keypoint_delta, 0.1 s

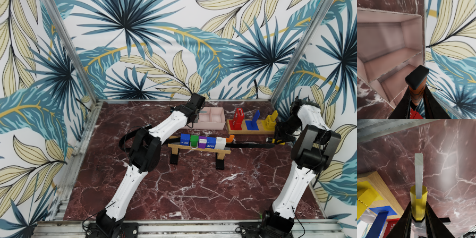R 507 792 510, -13 99 -1, -17 -3 -98, 22. L 93 755 674, 17 67 72, 10 -74 66, 20. Camera 865, 1 77 63, 100 -1 0

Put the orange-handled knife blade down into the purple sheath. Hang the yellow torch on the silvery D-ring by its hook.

R498482496499499484507502527 L499489493496511491500481518
